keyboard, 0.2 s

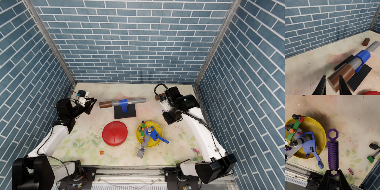R 167 657 352, -4 97 23, 88 -8 47, 15. L -304 667 488, 49 27 83, 86 -1 -51, 20. Camera 899, 1 78 63, 100 -2 0

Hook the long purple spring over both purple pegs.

R> a10 r7 s8 q8 x15
